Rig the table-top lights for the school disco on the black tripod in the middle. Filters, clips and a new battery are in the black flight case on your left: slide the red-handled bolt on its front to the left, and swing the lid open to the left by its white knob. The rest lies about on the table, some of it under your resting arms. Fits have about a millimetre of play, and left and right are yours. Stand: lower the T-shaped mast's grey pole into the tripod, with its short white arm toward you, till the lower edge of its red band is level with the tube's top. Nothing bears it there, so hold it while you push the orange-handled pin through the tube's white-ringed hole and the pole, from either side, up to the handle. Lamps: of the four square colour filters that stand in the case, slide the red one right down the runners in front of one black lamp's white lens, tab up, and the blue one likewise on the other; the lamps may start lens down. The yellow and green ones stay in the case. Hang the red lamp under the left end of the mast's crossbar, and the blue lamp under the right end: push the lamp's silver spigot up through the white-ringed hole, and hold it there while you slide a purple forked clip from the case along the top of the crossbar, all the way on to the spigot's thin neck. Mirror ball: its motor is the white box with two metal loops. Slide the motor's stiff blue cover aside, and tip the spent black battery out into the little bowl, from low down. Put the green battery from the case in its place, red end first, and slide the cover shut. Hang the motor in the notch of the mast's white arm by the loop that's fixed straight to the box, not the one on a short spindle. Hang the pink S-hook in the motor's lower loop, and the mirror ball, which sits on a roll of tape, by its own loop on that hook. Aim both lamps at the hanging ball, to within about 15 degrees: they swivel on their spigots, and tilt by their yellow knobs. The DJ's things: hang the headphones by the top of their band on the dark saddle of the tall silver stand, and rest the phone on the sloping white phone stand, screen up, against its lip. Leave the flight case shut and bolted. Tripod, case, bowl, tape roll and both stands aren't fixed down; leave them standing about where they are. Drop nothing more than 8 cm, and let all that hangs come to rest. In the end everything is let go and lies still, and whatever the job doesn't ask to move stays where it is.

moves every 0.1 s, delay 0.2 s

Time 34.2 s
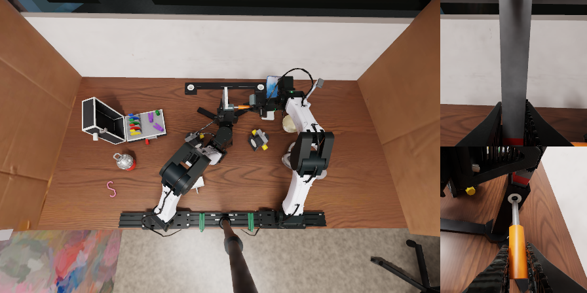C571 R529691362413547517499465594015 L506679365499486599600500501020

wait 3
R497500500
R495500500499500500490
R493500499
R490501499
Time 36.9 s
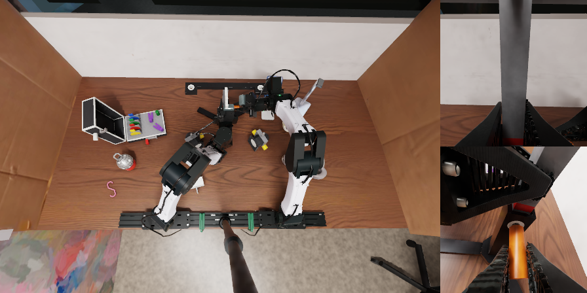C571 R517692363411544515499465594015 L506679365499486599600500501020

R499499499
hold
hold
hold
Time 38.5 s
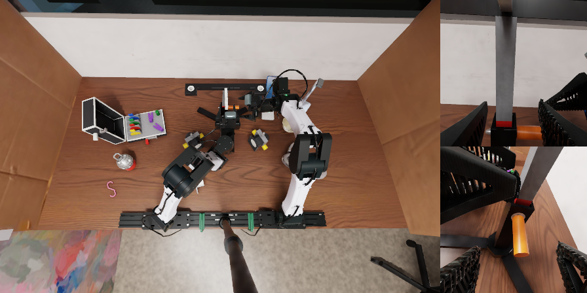C571 R527689359411541517504468595073 L507678353504484599600500496050

R501505439488500492500 L455490490487529512500
R485502429487499486500 L461487492486535509500
R474498427490497478500 L474480488486540507500
R466499427491496472500 L481475485486543507500
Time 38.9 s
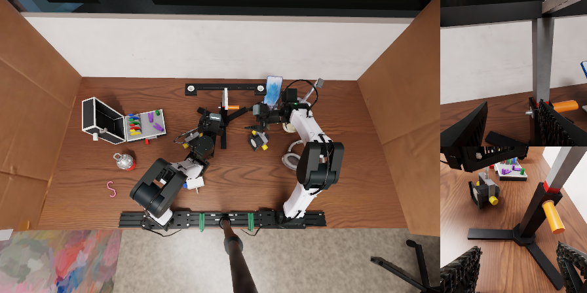C571 R529689341413548513503480598073 L489676352519501598597512481050

R468502437493497470500 L487483480484542505500
R473507445494500469500 L491484479486540502500
R477506460497502473500 L495495475488534501500
R480505470499503476500 L494503474489529500500
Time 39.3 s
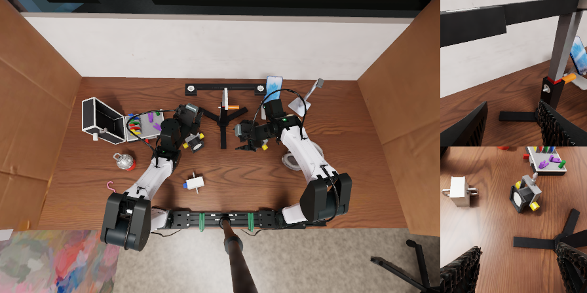C571 R512684314430572501487485598073 L474673349550529581584505446050

R481504478501504480500 L501500481495521500500
R479501482502503483500 L506492490502514500500
R469508479501502483500 L508491495504510500500
R460516474499501482500 L504495497503506500500
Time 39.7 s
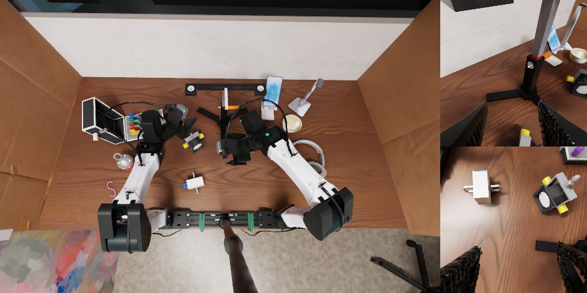C571 R504686303444583499482489598073 L473675344563536569574499433050

R456526472498501483500 L502496499502504500500
R458535476497502484500 L501496500
R470541482496503486500 L500497501
R477543486496503488500
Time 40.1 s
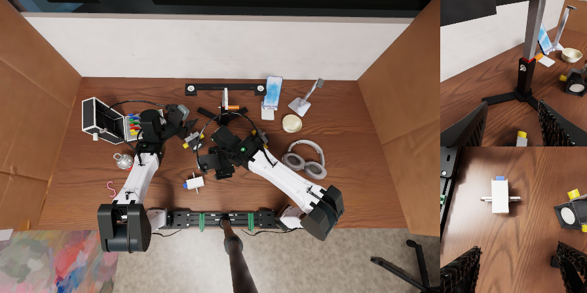C571 R488693288460591494474495596073 L474674343566534566571501429050

R483542492497503491500
R486543493497502493500 L500502500
R492538496498502495500 L500502501
R496533498499501496500 L500502501
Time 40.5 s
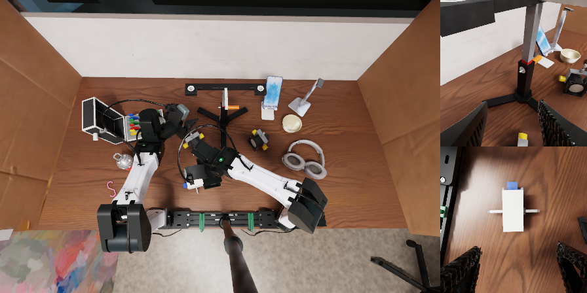C571 R481701285464593493474498597073 L474673343567534566570501429050

R499524500499501497500
R501519501499501496500 L500502501
R503517501498501495500 L500502501
R502516501499500496500 L500502501
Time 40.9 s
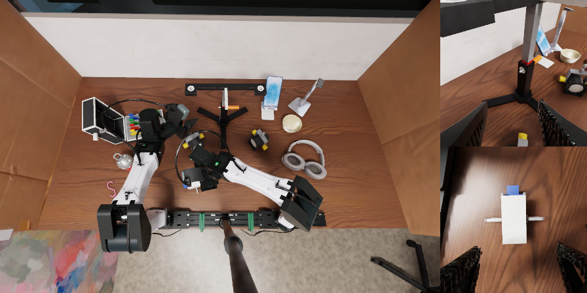C571 R480705284463593493475497597073 L474673343567534566570501429050

R502516501499500496500 L500502500
R502516500499500496500
R502514500499500496500
R501508500
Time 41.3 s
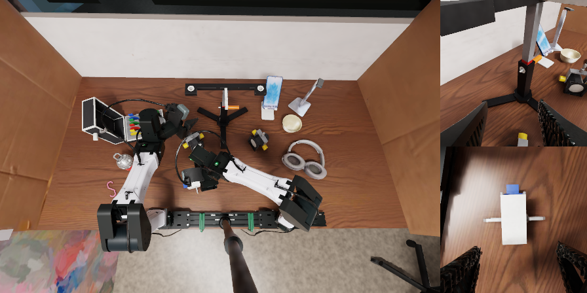C571 R480708284465593492475499597073 L474673343567534566570501429050

R500503500
hold
hold
hold
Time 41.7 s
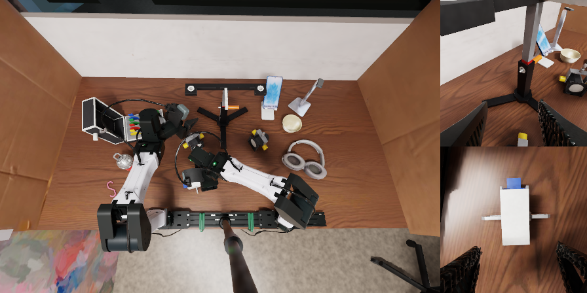C571 R480710284466594493475499597073 L474673343567534566570501429050

R498509500
R496518499
R497526497
R498528496
R498525497
R498523498
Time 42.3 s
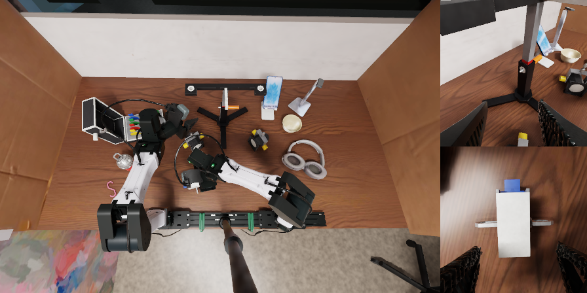C571 R478717284466594493474498597073 L474673343567534566570501429050

R500515498
R501508498
hold
hold
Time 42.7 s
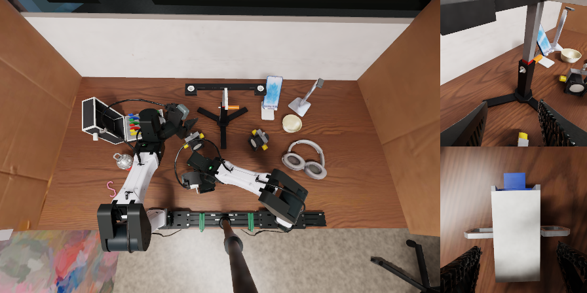C571 R477722283466594492475499597073 L474673343567534566570501429050

hold
hold
R500500500500500499460
R500500500500499499460
R500500500500499500460
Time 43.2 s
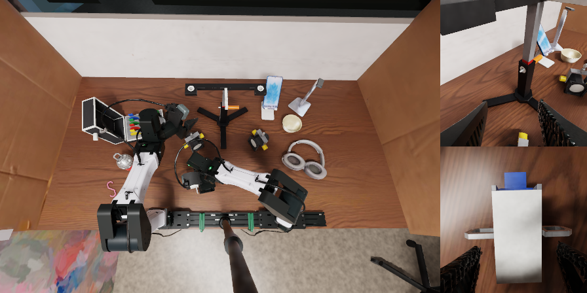C571 R477722283467594492475499597045 L474673343567534566570501429050

R500499501500500500465
R500499500500500500465
R500499500500499500465
hold
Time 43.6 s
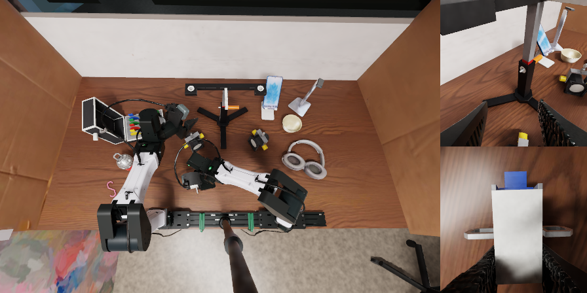C571 R477722283467594492475499597036 L474673343567534566570501429050

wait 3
R495476503501500503490 L500501500500500500474
R490452506503500506490 L500501500500500500474
R490441512503501510490 L505502494488493499488
R488432518504503516490 L510503488476487498500
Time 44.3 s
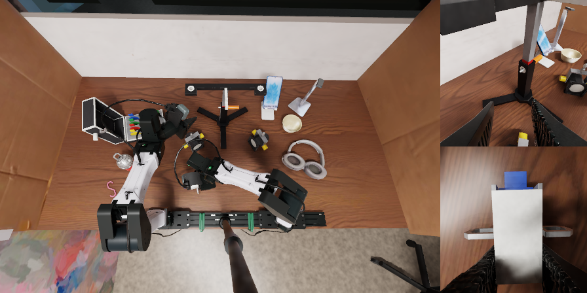C571 R480721282471595490475503597036 L474673343567534566570501429025

R492442524501505527490 L510492482469479497500
R498457530497508535490 L506475482469472497500
R504473531494508541490 L505475473467468498500
R508483524490505542490 L507481465464467498500
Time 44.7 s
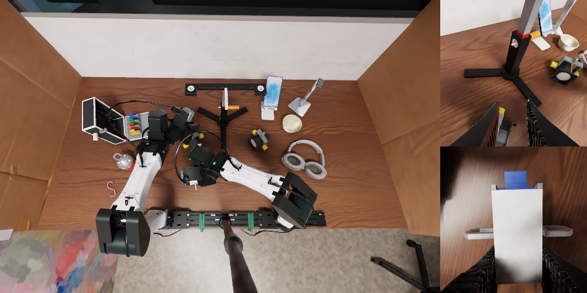C571 R476707290450587496481494598036 L477680333557561555580474445025

R510489518488502541490 L507487463468470498500
R513490514486501540490 L508487466473473498500
R517485512487499538490 L504487474481478498500
R522485510485497535490 L503487482487483497500
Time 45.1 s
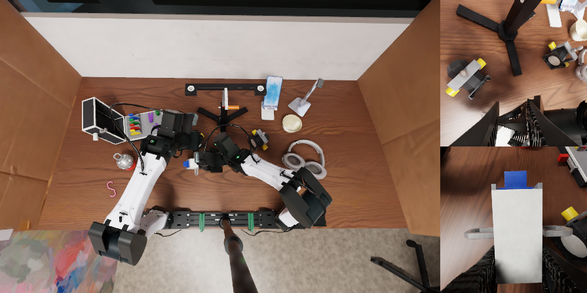C571 R480706305415552502495487599036 L481680315542585533591460487025

R527481509486496531490 L501487493495488498500
R530478510487496528490 L501487500500493498500
R526481505487496521490 L501487503503496498500
R520487501486496515490 L501488503503498499500
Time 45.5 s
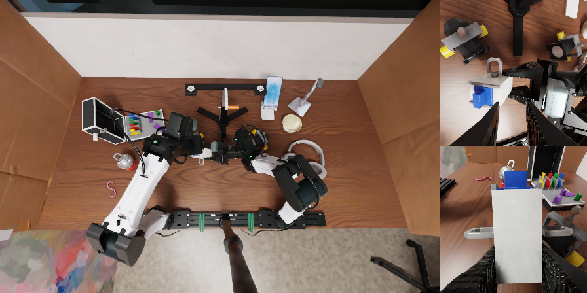C571 R488700314402519503501487599036 L481679311539588528591459502025

R512493495488495508490 L501488503504499499500
R508497494490496504490 L501488503504500499500
R506496495494498502490 L501490502503500499500
R505496497497499501490 L501493501
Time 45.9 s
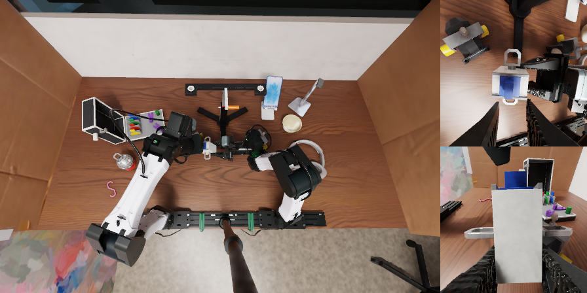C571 R491698314401510499499496600036 L482677312539587530591458502025

R505496498 L501497500
R505496499
R505495499
R503495500
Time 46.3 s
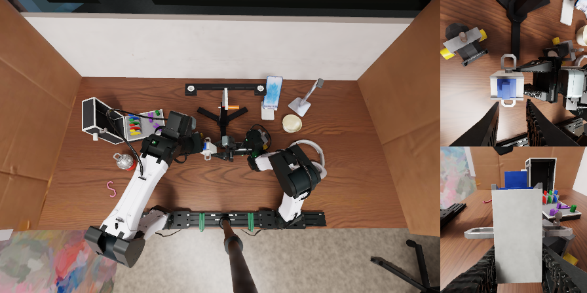C571 R491699314400510498498498600036 L482676312540586531591458502025

R501494499
R500494500
R500494500
R500495500
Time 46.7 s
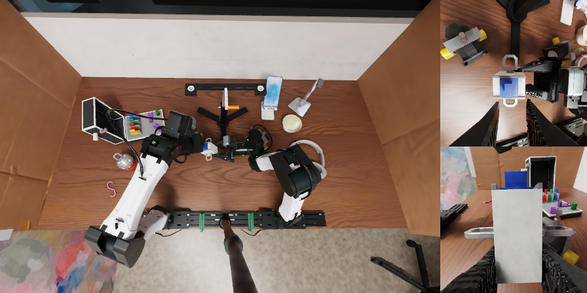C571 R492699314400510498498500600036 L482676312540586531591458502025

R500496500
hold
hold
hold
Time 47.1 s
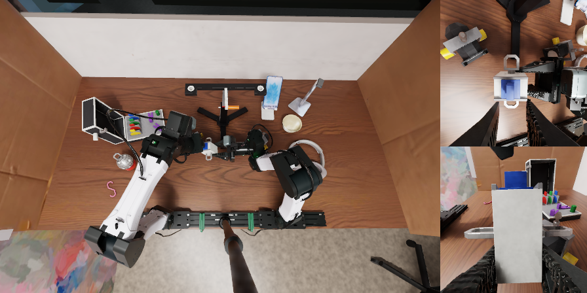C571 R492697314400509498498498600036 L482676312540586531591458502025

hold
L501515501499500501500
L503530502498499501500
L505540503496499502500
L504544500493499503500
L510526503495499502500
